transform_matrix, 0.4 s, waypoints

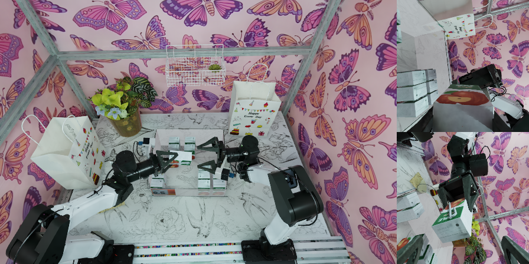R 282 -57 245, -8 100 3, 27 -1 96, 92. L 291 45 234, 44 -89 -10, -17 -20 97, 50. Camera -133 -40 919, 62 -1 -78, -3 -100 -1
right matrix: -0.959 0.272 -0.076 0.282 -0.081 -0.009 0.997 -0.057 0.270 0.962 0.031 0.245; gripper: 0.092
left matrix: 0.881 -0.169 0.442 0.291 0.409 -0.197 -0.891 0.045 0.238 0.966 -0.105 0.234; gripper: 0.050

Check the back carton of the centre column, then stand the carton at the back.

right matrix: -0.497 0.865 -0.063 0.306 -0.047 0.046 0.998 -0.074 0.866 0.499 0.018 0.240
left matrix: 0.300 -0.719 0.627 0.302 0.120 -0.624 -0.772 0.045 0.946 0.307 -0.101 0.237; gripper: 0.040
